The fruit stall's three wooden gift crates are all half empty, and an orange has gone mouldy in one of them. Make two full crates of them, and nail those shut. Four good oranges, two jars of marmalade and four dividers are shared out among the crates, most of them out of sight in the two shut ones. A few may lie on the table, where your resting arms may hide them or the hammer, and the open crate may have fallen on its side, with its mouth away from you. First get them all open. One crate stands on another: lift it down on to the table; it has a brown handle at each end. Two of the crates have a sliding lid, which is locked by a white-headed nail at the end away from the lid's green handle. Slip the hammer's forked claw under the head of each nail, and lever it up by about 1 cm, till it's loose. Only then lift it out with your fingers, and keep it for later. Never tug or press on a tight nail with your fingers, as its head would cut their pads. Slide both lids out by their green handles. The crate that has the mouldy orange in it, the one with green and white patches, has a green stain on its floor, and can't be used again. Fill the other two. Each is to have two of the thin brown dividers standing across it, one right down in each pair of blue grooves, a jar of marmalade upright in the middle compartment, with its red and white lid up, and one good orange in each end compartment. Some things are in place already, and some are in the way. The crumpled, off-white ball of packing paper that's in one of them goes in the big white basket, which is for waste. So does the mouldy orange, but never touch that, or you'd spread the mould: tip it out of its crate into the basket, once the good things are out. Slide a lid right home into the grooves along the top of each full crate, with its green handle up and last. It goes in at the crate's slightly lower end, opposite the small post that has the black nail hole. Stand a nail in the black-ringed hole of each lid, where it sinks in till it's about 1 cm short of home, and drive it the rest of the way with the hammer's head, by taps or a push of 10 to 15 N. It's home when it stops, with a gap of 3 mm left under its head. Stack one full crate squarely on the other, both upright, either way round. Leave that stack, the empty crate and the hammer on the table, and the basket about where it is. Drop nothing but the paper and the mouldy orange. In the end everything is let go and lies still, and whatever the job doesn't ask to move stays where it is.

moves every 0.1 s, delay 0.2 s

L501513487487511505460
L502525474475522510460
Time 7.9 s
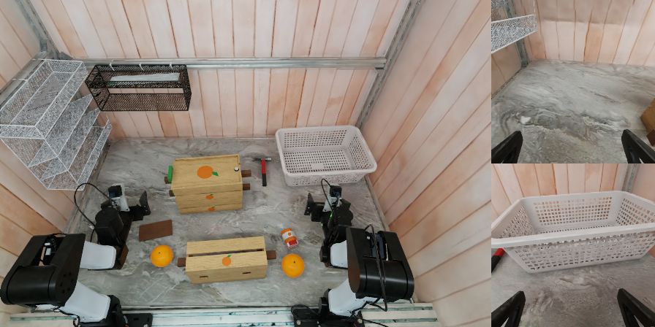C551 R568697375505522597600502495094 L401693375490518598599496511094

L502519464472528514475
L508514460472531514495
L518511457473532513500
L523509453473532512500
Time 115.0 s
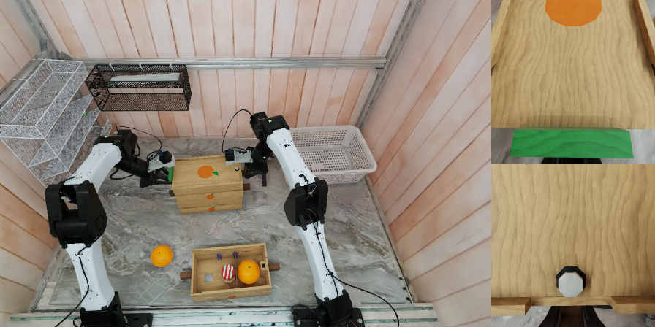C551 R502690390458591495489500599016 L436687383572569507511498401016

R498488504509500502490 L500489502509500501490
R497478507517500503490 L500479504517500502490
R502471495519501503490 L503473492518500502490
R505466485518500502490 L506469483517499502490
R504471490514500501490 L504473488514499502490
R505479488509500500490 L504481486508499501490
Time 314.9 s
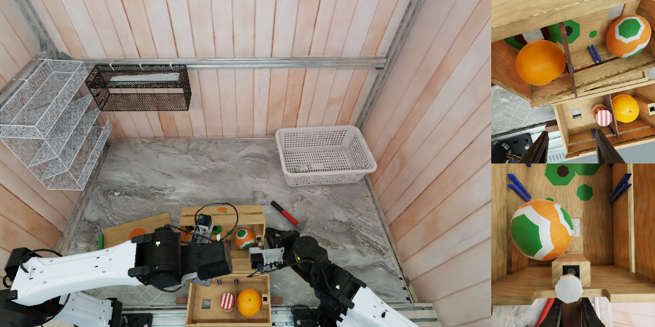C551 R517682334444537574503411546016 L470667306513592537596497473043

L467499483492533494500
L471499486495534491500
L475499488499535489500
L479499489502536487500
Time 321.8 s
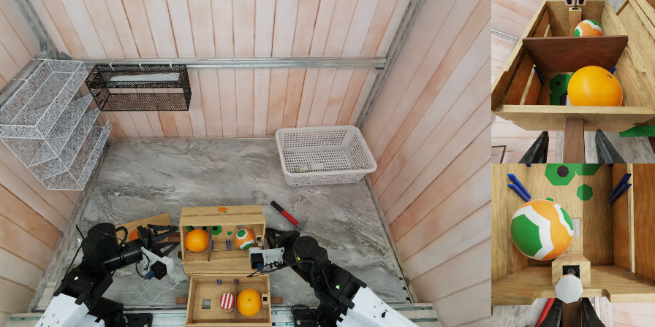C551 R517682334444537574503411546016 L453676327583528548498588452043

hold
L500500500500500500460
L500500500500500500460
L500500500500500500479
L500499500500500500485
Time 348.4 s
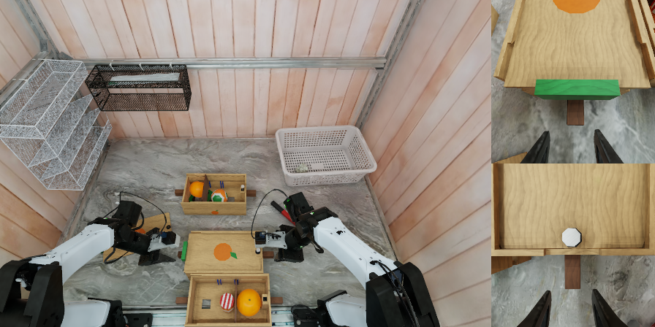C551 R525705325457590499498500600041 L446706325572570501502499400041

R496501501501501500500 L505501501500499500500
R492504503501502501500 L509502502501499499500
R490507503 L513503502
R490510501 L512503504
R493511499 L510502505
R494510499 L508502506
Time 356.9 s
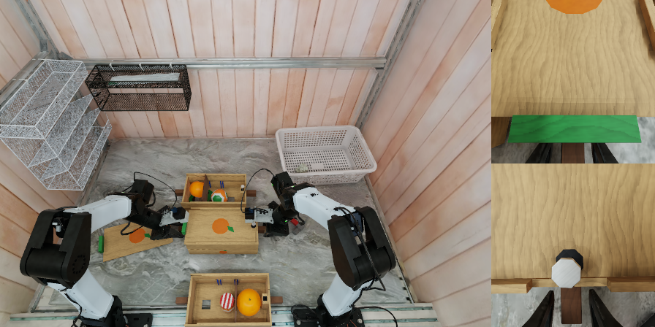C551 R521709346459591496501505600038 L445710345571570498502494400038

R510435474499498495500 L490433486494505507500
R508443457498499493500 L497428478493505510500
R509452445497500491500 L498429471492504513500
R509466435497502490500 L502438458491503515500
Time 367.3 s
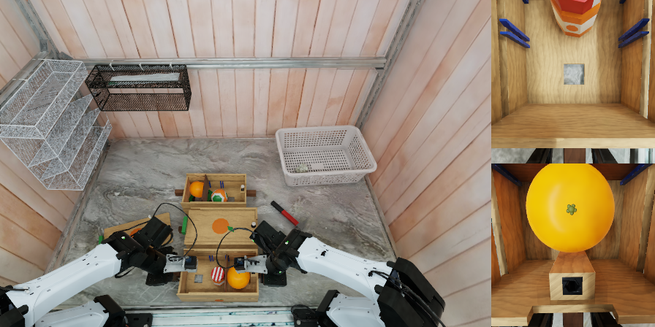C551 R516712310474597499500501600035 L450711310539592499501499400034

R498495501 L500497499
R505486497499500499500 L491485496498497502500
R512477494498500497500 L482474493495493505500
R514463495499502498500 L486454504497484505489
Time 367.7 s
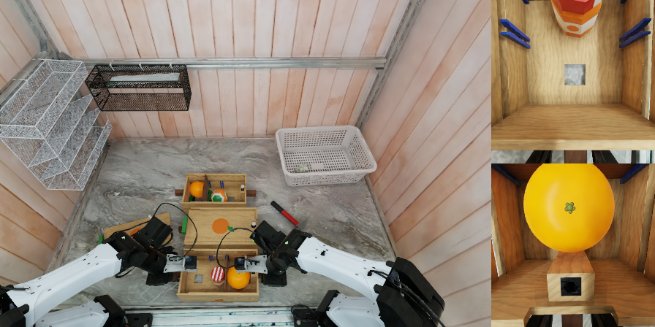C551 R516711310474597500500500600035 L450710310539592499501499400035

R514455497500503498500 L492443513499477506489
R510447505504505500500 L500444529499470506494
R506442512507507502500 L504450541498465507500
R514461525509512502500 L507465553497463507500
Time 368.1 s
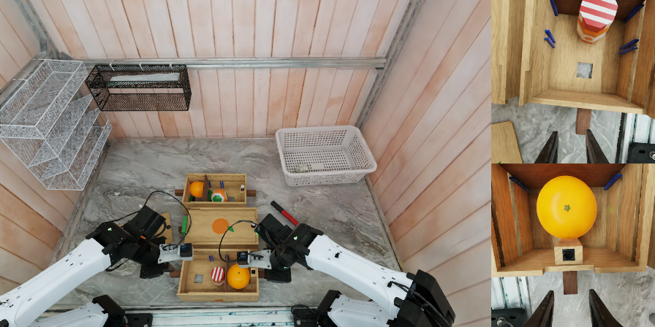C551 R518697311472596504502497600035 L448693316538592508518501402024

R524482535509518501500 L508474561498462506500
R531504534506519499500 L509482567499463504500
R528513530505515498500 L509485572501463503500
R518511522505510499500 L510490575502463502500
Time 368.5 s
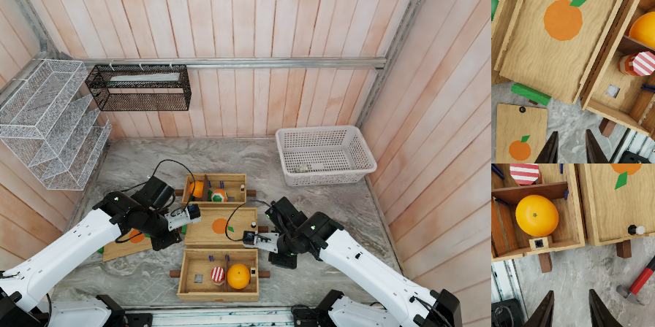C551 R523688322470594518520487597035 L454682335530594517549500413024

R511504518506507500500 L511494576503464501500
R504499512505503501500 L512498579505463500500
R501498508504502501500 L513501581506462499500
R500499504 L513506581508461497500
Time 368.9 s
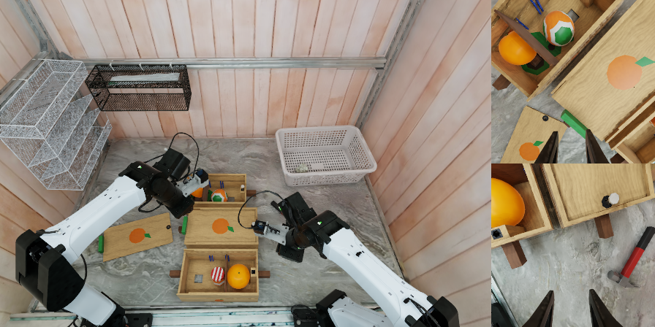C551 R528691327473593524529484594035 L458680359521594526575501434024

L513509581510459496500
L511516571510460495500
L510521563510460494500
L505522543509466495500
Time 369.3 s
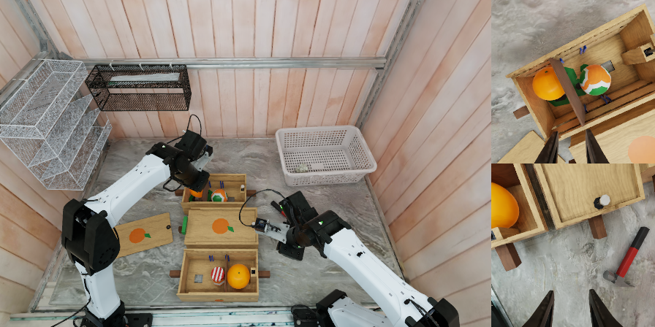C551 R528690328473593526530483594035 L464684383513592537593501464024

L502519529508472496500
L501512518507479498500
L500510512506484499500
L500512508504490501500
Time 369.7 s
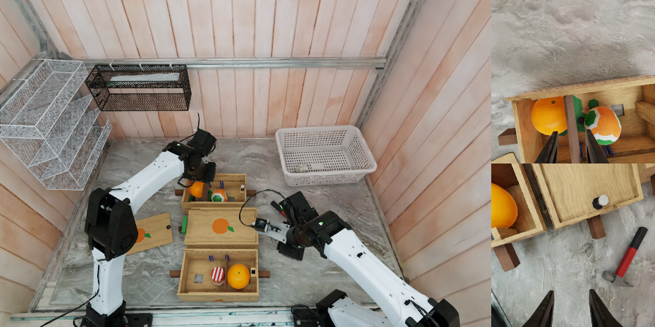C551 R528690328473593527530482594035 L465690393506589544600497491024

L501512504502494502500
L502510503502496502500
L502509503501497502500
L502509502501497502500
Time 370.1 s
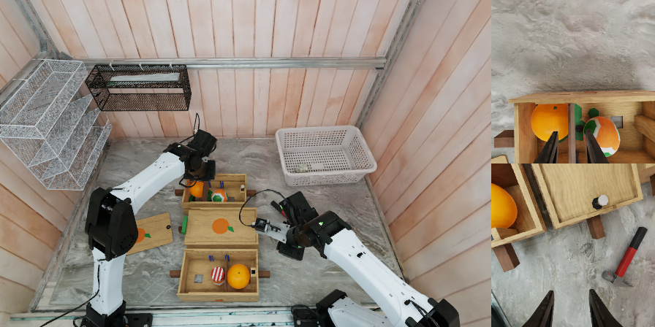C551 R528690328473593527530482594035 L464691394505588547600496498024

L501509502501498503500
L501508502501498502500
L500506501
L499502501
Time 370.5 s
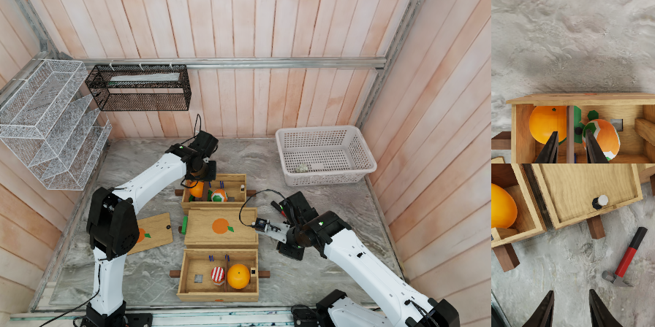C551 R528690328473593527530482594035 L465692394503588547600497499024

hold
hold
hold
hold
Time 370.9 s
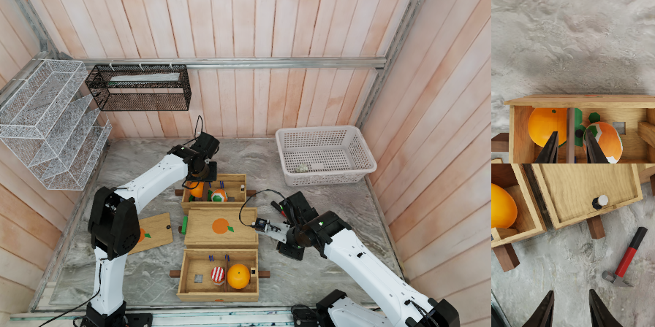C551 R528690328473593527530482594035 L465693395502588548600498501024

L501503500
L501507501
L501512500
L500514499
L500512500
L501509501
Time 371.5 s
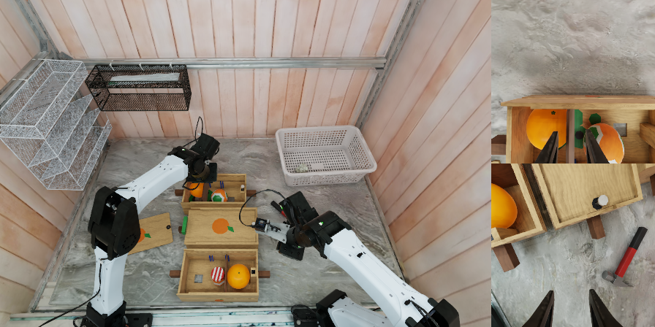C551 R528690328473593527530482594035 L464696394501588547600498501024

L502506502
L501508501
L501508500
L501508500
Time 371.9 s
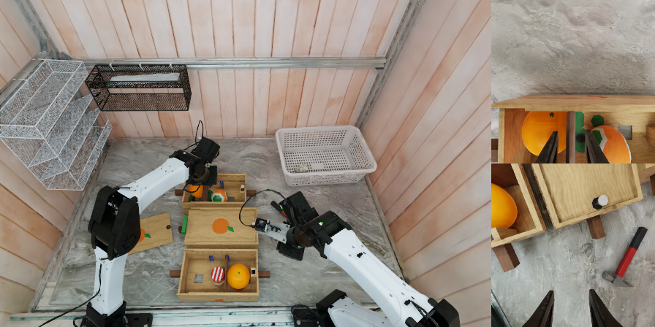C551 R528690328473593527530482594035 L464699394501588547600498501024

L501506500500500500500
L501504500
L501503500
L500502500
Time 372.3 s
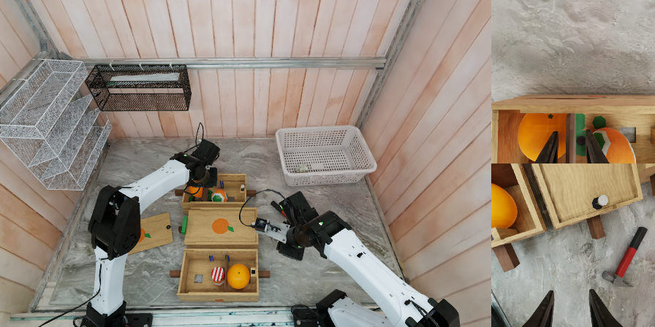C551 R528690328473593527530482594035 L464700394501588547600498501024

L500502499
L500502499
L500502499
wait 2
L500501500500500500491
L500501500500500500491
L500500500500500500486
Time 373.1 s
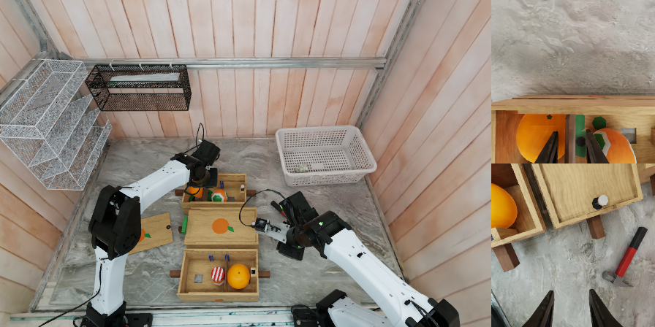C551 R528690328473593527530482594035 L465701394501588547600498501020

L500500500500500500488
L500500500500500500491
hold
hold
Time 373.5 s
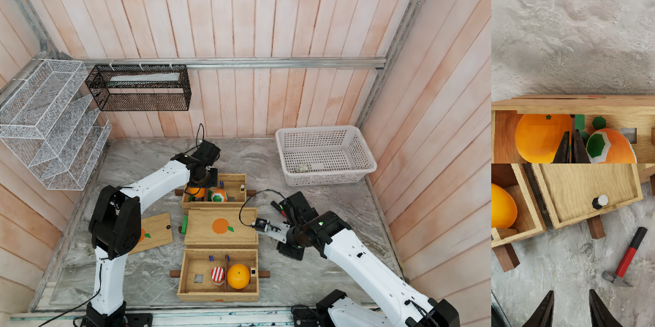C551 R528690328473593527530482594035 L465701394501588547600498501003

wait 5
L499498500501500500498
L499496500503500500498
L499493498
L499489497503500501498
L499482498
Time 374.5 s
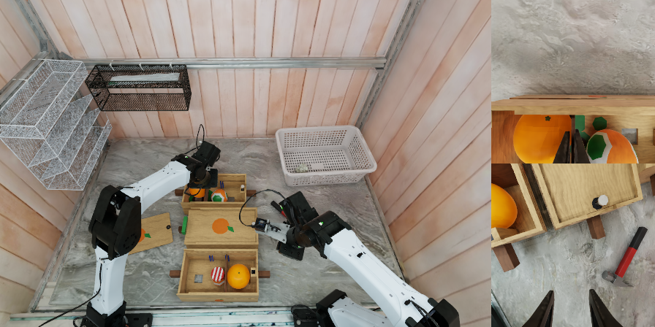C551 R528690328473593527530482594035 L465703394501588548600498501002

L499479497
L499475498
L499472499503500499498
L499472499503500499498
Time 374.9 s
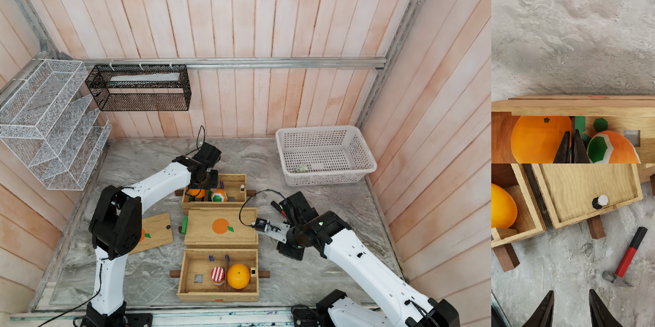C551 R528690328473593527530482594035 L465703394500588548600499501002

L500474499503500499498
L500474500503500499498
L500474499503500499498
L500475500503500499498
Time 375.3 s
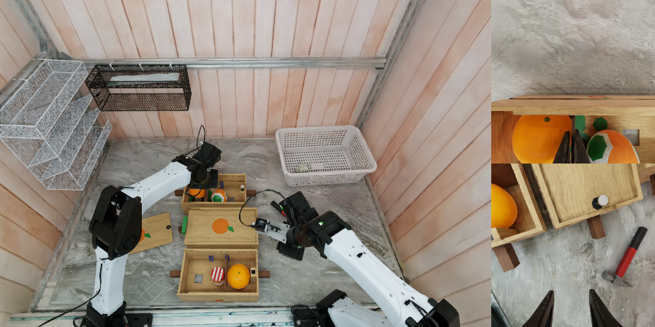C551 R528690328473593527530482594035 L465702394500588548600499501002

L500475500503500499498
L500477500503500499498
L500482500503500499498
L500491500
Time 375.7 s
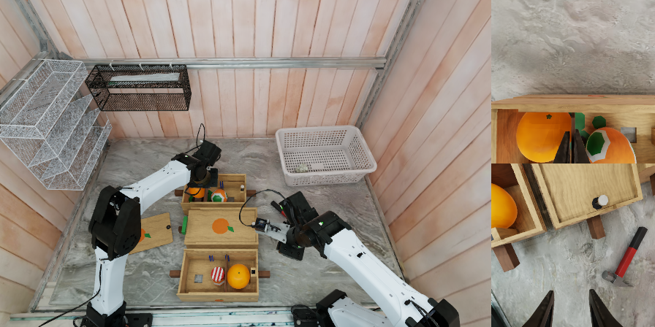C551 R528690328473593527530482594035 L464698394500587549600499501002

hold
L501502501
L501502501
L501502501
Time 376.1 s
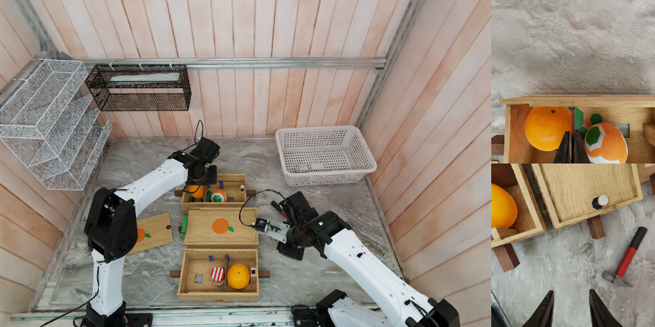C551 R528690328473593527530482594035 L464695393500587550600499501002

L501501501
L501501501
L501502501
L501501501
L501501501
L501501501
L500496500
L499491499499500500498
L499485498
L499479499
L499478499
L498478498
L499479499
L499479500
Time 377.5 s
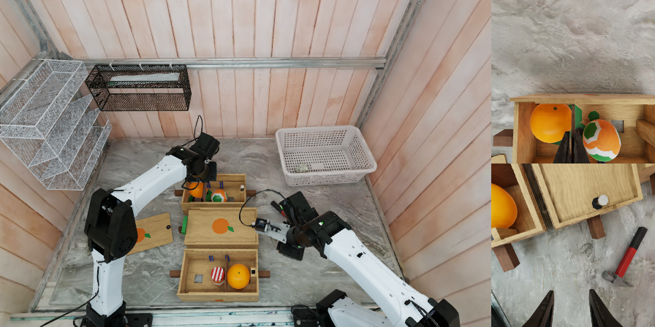C551 R528690328473593527530482594035 L465689394501586550600498501002

L499483500500500500498
L498492499
L496503496497500502498
L497504496497500502498
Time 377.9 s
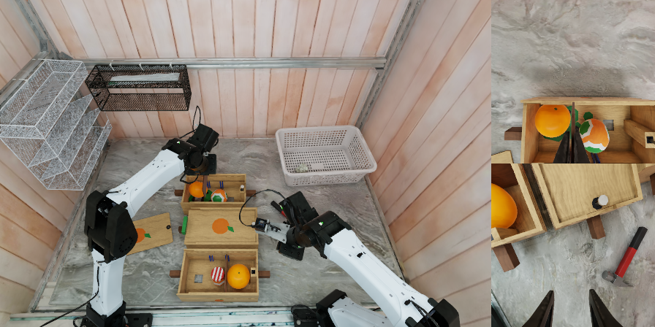C551 R528690328473593527530482594035 L465682395502585553600497501002

L498503498
L498502498
L498502498
L499503499
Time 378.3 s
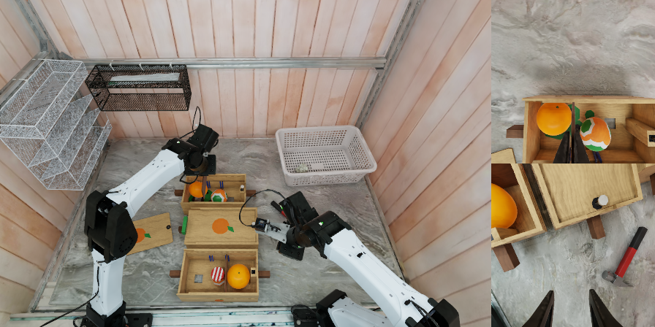C551 R528690328473593527530482594035 L465682394501586552600498501002

L499504499
L499504500
L500504500
L500505500
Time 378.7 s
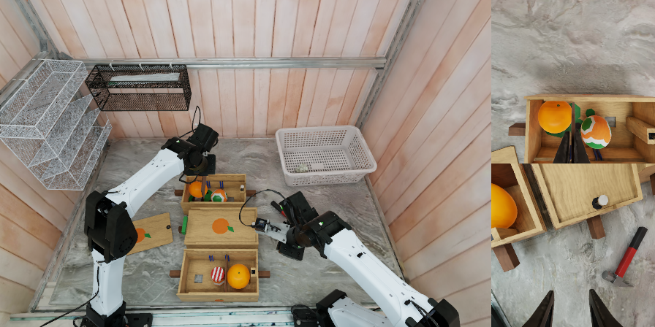C551 R528690328473593527530482594035 L464681394501586551600498501002

L500504501
L500504501
L500504501
L500503501
hold
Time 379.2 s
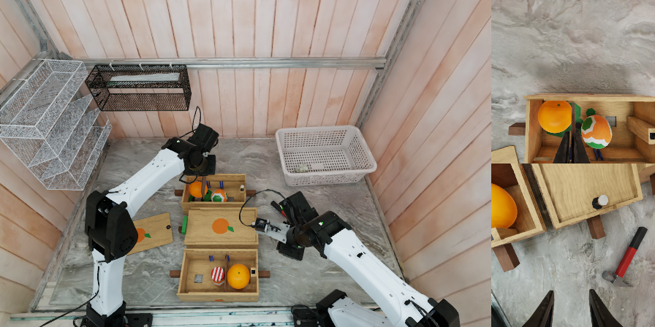C551 R528690328473593527530482594035 L464682394501586551600499501002

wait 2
L499484481496493498498
L499469463493486497498
L501464442493483497498
L502467427494483498498
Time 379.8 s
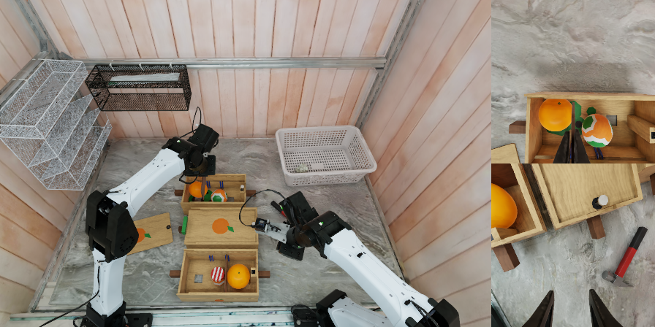C551 R528690328473593527530482594035 L464680391499588548600498505002

L498477416495484500498
L494481415497484500498
L492488418499483500498
L492493421500483500498
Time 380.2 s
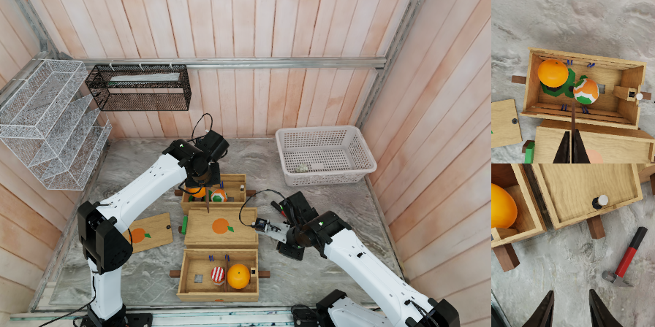C551 R528690328473593527530482594035 L469673369496590543599497515002

L493499424502483500498
L493502425504483500498
L494509428505484500498
L494515430506485500498
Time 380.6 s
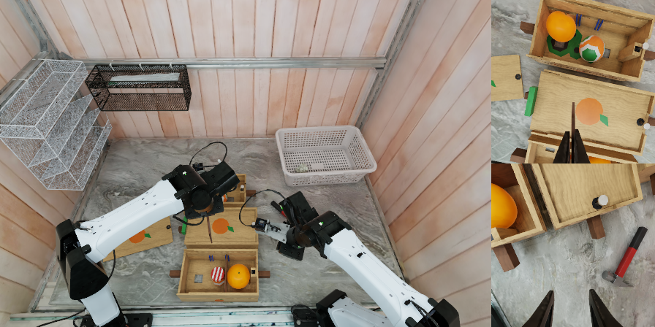C551 R528690328473593527530482594035 L472673344492590542597497524002

L491520446506486501498
L488521461507487502498
L486517480507488501498
L486512490506490501498
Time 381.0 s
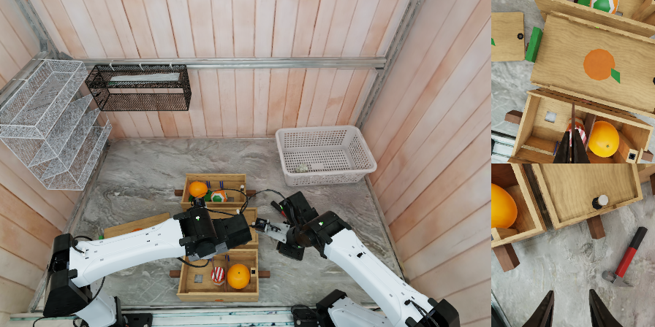C551 R528690328473593527530482594035 L475681322488589543595499530002

L488504496505493500498
L490499498504495500498
L490497499503497501498
L489497499503498501498
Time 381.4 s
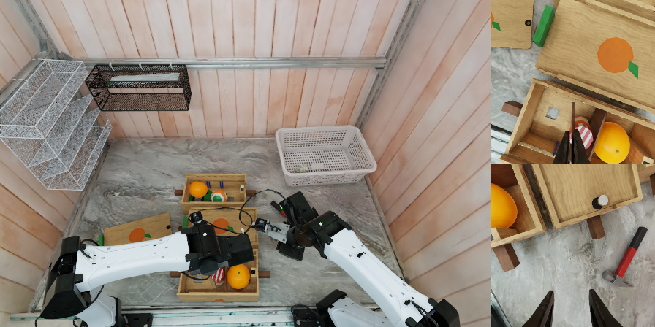C551 R528690328473593527530482594035 L473685320485588545593497537002

L489497499502499502498
L489497498502499502498
L491496499
L492496499
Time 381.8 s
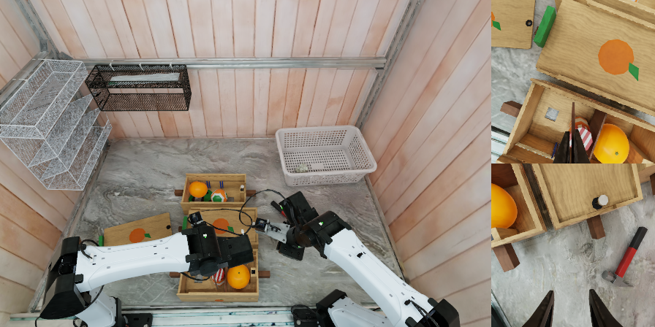C551 R528690328473593527530482594035 L473685321484587546593497538002

L493497499
L496499499
L498500499
hold
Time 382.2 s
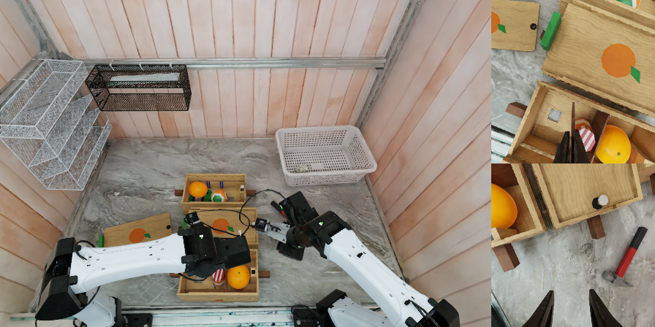C551 R528690328473593527530482594035 L471684320483587547592497538002

hold
hold
hold
L501503500
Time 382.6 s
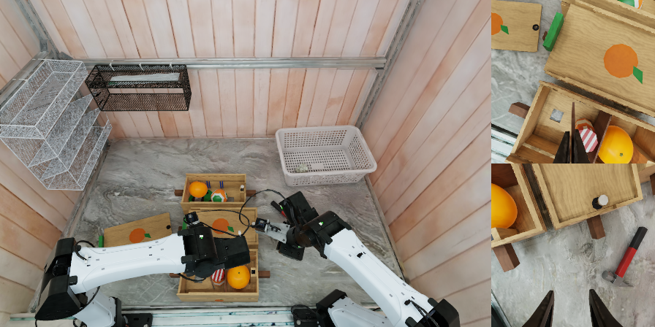C551 R528690328473593527530482594035 L471684320483586547592498538002

L501506500500500499498
L502512501500501499498
L504516502500503499498
L508515503500508498498
L511512503500514498498
L514507503500520497498
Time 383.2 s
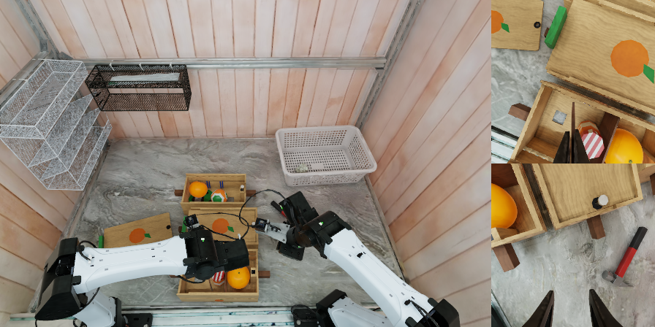C551 R528690328473593527530482594035 L469689320481586547593500537002

L516503504500524496498
L516501504500524496498
L515501503500523496498
L513505503500518497498
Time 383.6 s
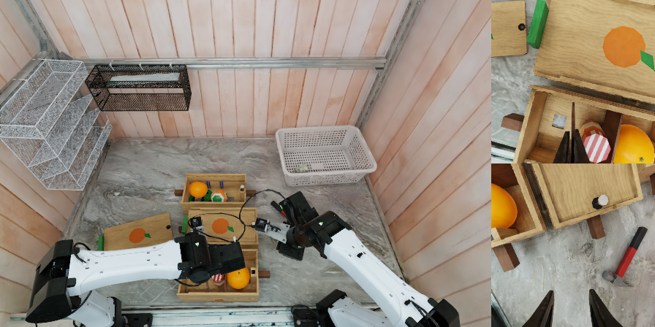C551 R528690328473593527530482594035 L471691320491586549598500519002

L512507502499513497498
L512509501499509498498
L511507501499506497498
L509506500498504497498
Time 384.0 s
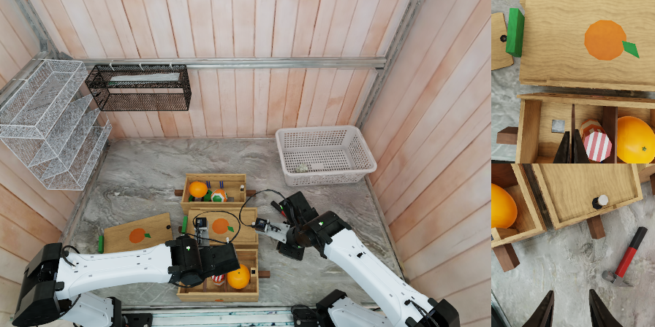C551 R528690328473593527530482594035 L472692320498586551600500505002

L509506501498503497498
L508505500498502497498
L508505500498502497498
L507504500498502497498
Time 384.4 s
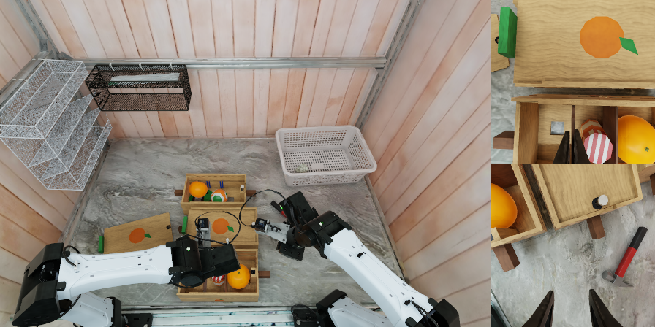C551 R528690328473593527530482594035 L472693320498586551600500503002

L507504500498501498498
L507504500498501498498
L507504500498501497498
L507504500498501498498
L506504500498501498498
L505503500
L502502500
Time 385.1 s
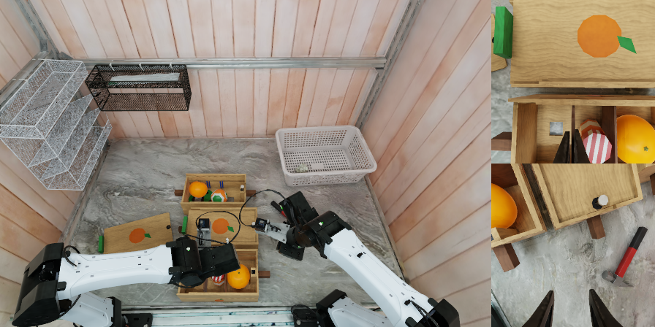C551 R528690328473593527530482594035 L474694320501586551600498501002

L499502500
L498501500
hold
hold
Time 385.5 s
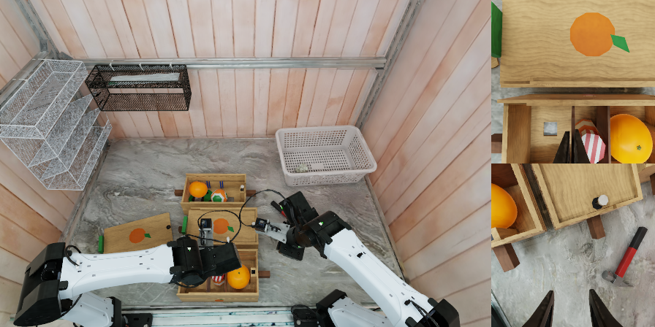C551 R528690328473593527530482594035 L475694320502587550600497501002

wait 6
L497500500
L495501500
L495501500
L495501500
L495501500
L496501500
L496501500
L496501500
L496501500
L496501500
L497501500
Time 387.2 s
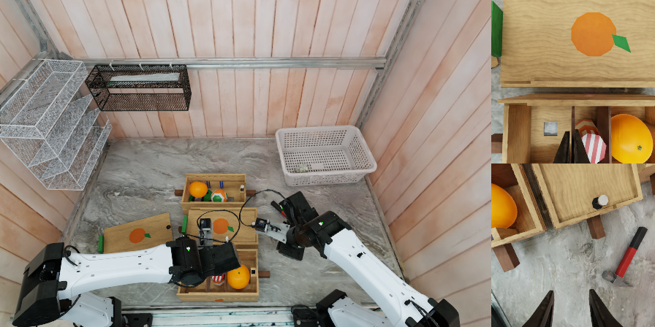C551 R528690328473593527530482594035 L474694320503587550600496501002

L497501500
L497501500
L497501500
L497500500
L497500500
L497501500
L498500500
L498500500
hold
L503498500
L503498500
